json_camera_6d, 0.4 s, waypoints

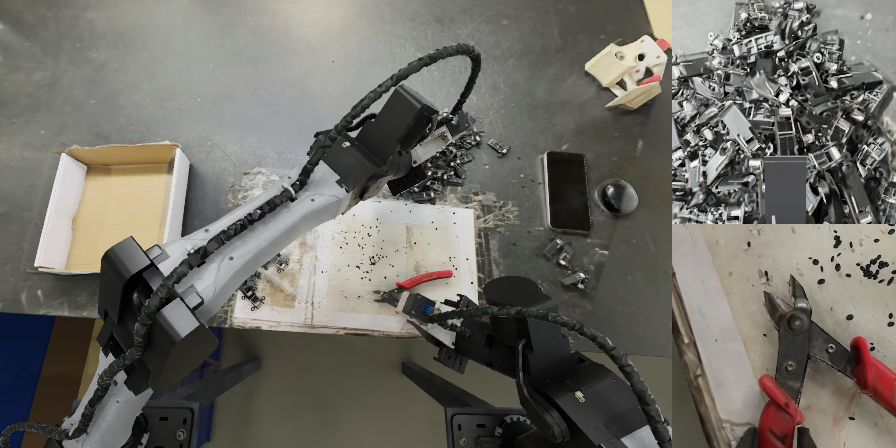R 136 157 512, -56 -4 83, 44 -86 26, 19. L 140 -120 551, 53 -22 82, 46 89 -6, 14. Camera 571, 0 -30 -95
{"right": {"position": [0.136, 0.157, 0.512], "rotation": [-0.703, -0.510, -0.495, 0.441, -0.859, 0.259], "gripper": 0.019}, "left": {"position": [0.140, -0.120, 0.551], "rotation": [0.717, -0.405, -0.568, 0.457, 0.888, -0.056], "gripper": 0.014}}

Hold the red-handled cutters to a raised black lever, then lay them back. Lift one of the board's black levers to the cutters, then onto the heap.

{"right": {"position": [0.138, 0.171, 0.529], "rotation": [-0.707, -0.510, -0.491, 0.426, -0.860, 0.281], "gripper": 0.000}, "left": {"position": [0.150, -0.120, 0.591], "rotation": [0.743, -0.388, -0.545, 0.450, 0.893, -0.022], "gripper": 0.000}}
